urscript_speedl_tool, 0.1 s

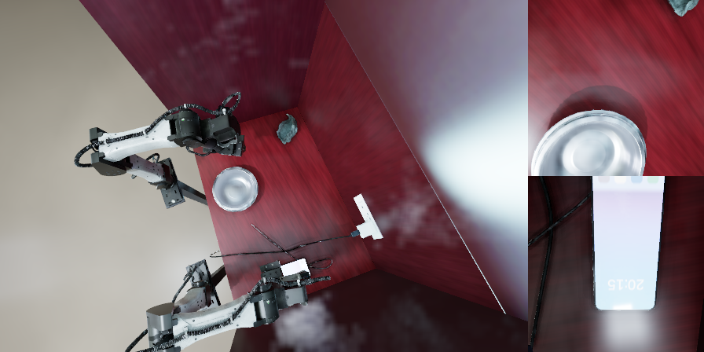R 46 891 -171, 19 98 4, 32 -2 -95, 93. L -117 787 278, 30 94 16, 95 -27 -18, 93. Camera 1025, 0 98 22, 100 0 0

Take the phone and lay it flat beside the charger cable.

speedl(in_tool([0.003, 0.011, -0.006, 0.02, 0.00, 0.03]), a=5) # right
rq_move(1) # right
speedl(in_tool([0.000, 0.000, 0.000, 0.00, 0.00, 0.00]), a=5) # left
rq_move(1) # left
